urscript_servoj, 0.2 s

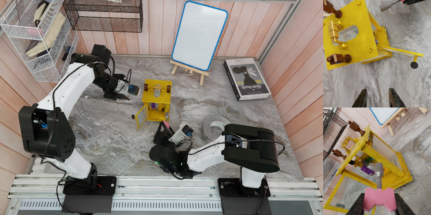R joints 80 105 38 36 72 78, 219 11 118, 98 10 -17, -6 -67 -74, 35. L joints -9 91 81 -65 31 100, 317 165 197, 13 -54 -83, -89 30 -34, 29. Camera -151 41 839, 54 -2 -84, 1 -100 2
servoj([1.3889, 1.8351, 0.6682, 0.6260, 1.2543, 1.3657]) # right
rq_move(158) # right
servoj([-0.1599, 1.5938, 1.4188, -1.1345, 0.5400, 1.7485]) # left
rq_move(176) # left

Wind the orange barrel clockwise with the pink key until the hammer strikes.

servoj([1.3721, 1.4848, 0.5928, 0.0345, 1.2424, 1.4652]) # right
rq_move(255) # right
servoj([-0.1090, 1.8456, 1.4911, -1.4899, 0.6484, 2.0122]) # left
rq_move(172) # left
